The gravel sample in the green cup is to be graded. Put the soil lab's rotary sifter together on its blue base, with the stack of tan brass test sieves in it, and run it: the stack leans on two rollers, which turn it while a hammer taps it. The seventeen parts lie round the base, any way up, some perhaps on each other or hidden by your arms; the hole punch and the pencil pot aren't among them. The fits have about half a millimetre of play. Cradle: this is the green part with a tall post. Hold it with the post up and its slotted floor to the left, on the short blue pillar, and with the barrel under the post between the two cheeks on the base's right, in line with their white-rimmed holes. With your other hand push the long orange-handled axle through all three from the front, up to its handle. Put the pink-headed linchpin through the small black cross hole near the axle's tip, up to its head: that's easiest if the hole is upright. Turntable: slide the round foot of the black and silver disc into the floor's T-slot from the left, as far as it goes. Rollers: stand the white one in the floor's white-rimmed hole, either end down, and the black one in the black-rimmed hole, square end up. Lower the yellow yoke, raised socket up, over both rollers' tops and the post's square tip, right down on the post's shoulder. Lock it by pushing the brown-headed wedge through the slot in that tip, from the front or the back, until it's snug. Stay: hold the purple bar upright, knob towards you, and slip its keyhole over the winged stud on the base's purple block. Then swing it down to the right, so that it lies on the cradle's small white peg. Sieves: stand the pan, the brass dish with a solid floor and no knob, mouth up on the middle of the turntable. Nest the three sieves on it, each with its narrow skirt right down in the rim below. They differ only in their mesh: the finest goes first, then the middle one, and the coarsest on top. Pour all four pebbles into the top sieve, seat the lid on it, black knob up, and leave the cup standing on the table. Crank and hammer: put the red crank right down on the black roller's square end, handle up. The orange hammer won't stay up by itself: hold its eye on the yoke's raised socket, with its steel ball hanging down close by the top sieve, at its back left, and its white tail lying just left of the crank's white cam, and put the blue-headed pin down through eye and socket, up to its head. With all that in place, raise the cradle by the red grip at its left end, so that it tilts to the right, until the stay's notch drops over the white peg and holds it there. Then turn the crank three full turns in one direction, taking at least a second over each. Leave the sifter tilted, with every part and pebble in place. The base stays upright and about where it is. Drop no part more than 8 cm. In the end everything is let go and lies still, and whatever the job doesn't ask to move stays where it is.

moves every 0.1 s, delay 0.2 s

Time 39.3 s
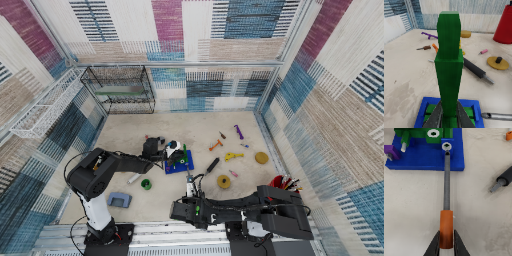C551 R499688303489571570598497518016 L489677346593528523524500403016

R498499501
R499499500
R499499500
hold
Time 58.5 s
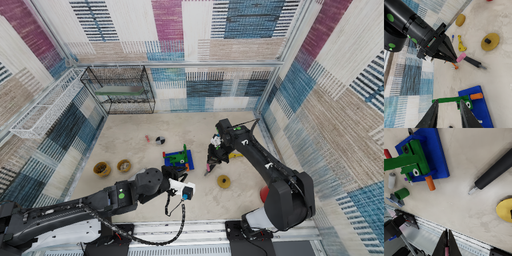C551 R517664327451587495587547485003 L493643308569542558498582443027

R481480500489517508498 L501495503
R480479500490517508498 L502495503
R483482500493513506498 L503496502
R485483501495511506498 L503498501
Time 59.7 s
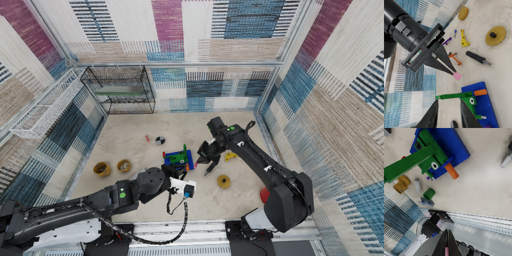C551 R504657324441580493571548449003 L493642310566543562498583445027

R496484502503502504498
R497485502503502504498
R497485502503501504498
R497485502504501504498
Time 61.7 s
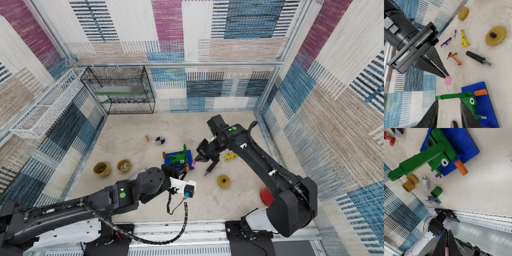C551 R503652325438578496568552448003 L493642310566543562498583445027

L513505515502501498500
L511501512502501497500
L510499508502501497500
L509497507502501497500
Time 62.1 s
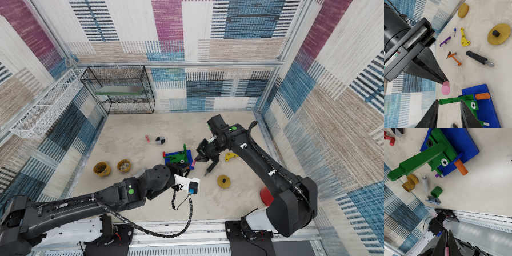C551 R503652325438578496568552448003 L496646314565543562497584445027

L508496507502501497500
L507498507
L507500507
L507501507
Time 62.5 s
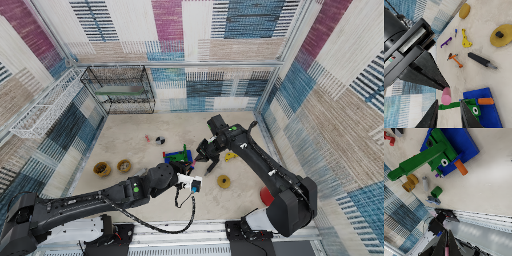C551 R503652325438578496568552448003 L498647316566542562497584446027

L505500505
L503497503
L502496502
L502497502
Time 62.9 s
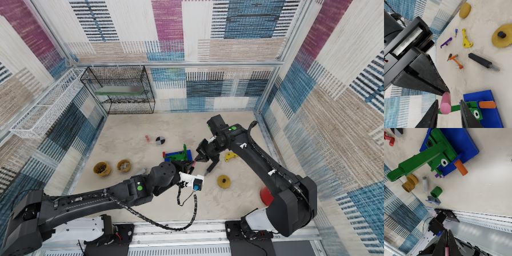C551 R503652325438578496568551448003 L500648318566542562498584446027

L501497502
L501498501
L501498501
hold
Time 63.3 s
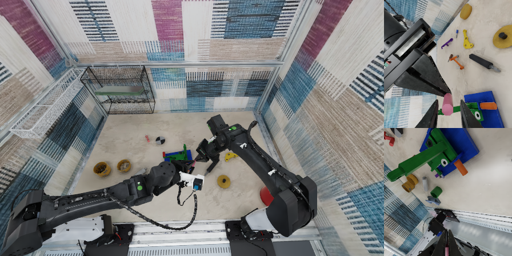C551 R503652325438578496568551448003 L500647318567541562498585447027

hold
hold
L500500500499500501472
L500500500499500501472
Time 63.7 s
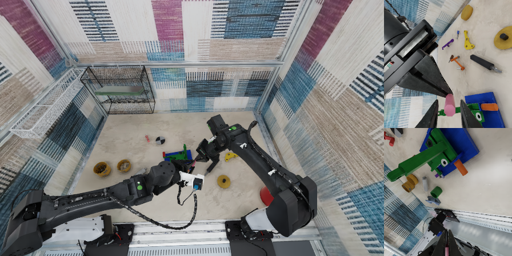C551 R503652325438578496568551448003 L500647318567540562499585447027

L500500500500500501490
L500500500500500500490
L500500500500500500490
hold
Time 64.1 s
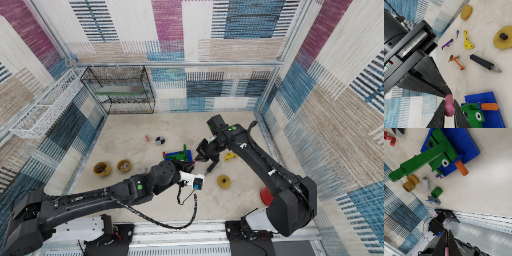C551 R503652325438578496568552448003 L500647318567541562498584446011

hold
hold
hold
R500501499499500500514
R500501499499500500514
R500501499499500500511
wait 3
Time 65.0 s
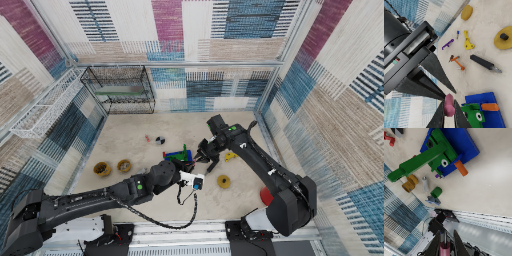C551 R503653325438578496568552448015 L501647318567541562498585447011

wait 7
R510489500501499500500
R520477500502498499500
R520476501502498500500
R518476504508495499500
R515482504512492498500
R512486506518489497500
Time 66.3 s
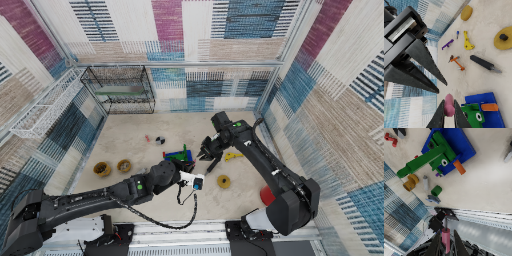C551 R507647325438579496569552449015 L501647318567541562498584446011

R511488509523488496500
R509490510526488495500
R507489511528487495500
R507491512529487495500 L494505499493501505490
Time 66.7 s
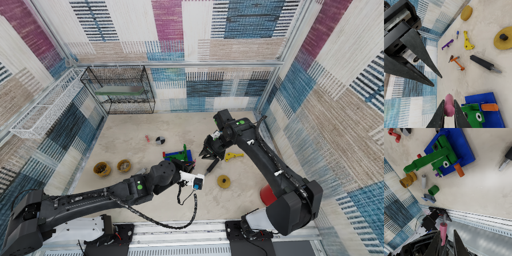C551 R509646326441580500575555464015 L501647318567541562498584446011

R505493512529486495500 L489508498487503509490
R504493512529486495500 L480509502481503511490
R503491513530485495500 L475509503478504511490
R503489514530486496500 L468515506476503510490
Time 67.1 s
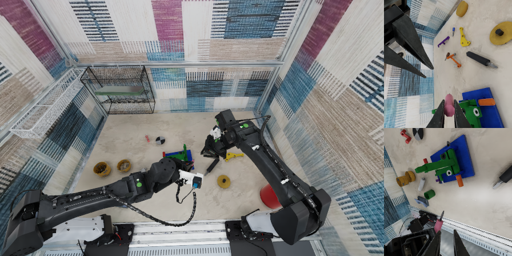C551 R511645328443582510580558486015 L498648320564549559493580441011

R502489514530486496500 L465520506475503509490
R502489513525490497500 L473518501479504507490
R501489513524490497500 L476519502479504506490
R501489513524490497500 L477520505479504505490
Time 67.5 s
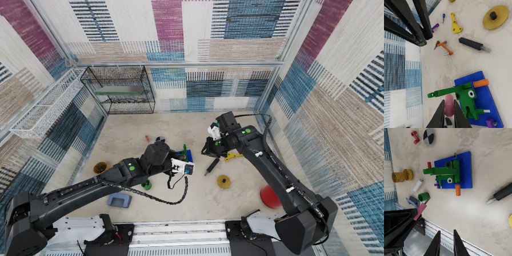C551 R511645330444581519583556507015 L488650326559563551490568428011

R501490512523491497500 L479518507481503504490
R501489512524490497500 L478518511480501503490
R501488513526490497500 L481518512478501502490
R501488512524491498500 L486514509481501501490
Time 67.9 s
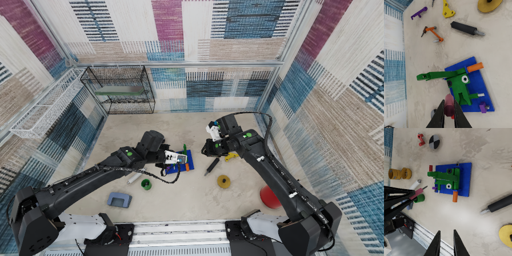C551 R512645331444579526583551525015 L478656333554575539489552415011

R501489513525490498500 L490516513479500500490
R500489514528489497500 L495517514476500499490
R500489513523492498500 L500511509481501498490
R501490514525491498500 L505511511481499498490
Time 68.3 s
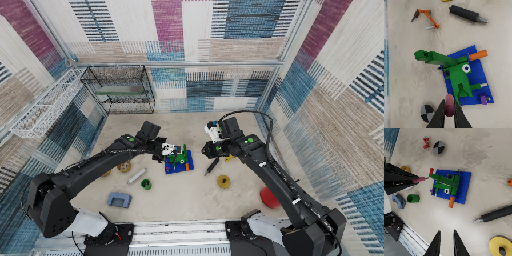C551 R512645333443575533580543541015 L474661342551582527492536407011

R500490515527490498500 L512509511480499497490
R501491513523492498500 L514505510483499497490
R501492514524492498500 L517507509483498497490
R501492515525492499500 L517506504482498498490
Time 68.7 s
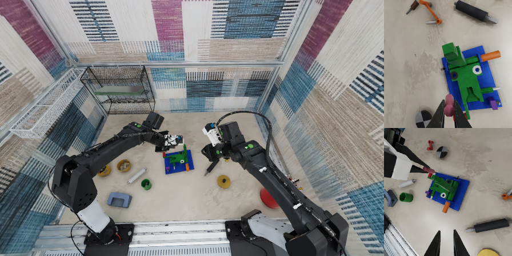C551 R512647333442572538577535553015 L476664351551584519495525403011

R502492513522493499500 L517502503485498497490
R501492513523493499500 L517506500486499498490
R501491515523493500500 L515508494486499498490
R502494513523493500500 L517507498487500498490
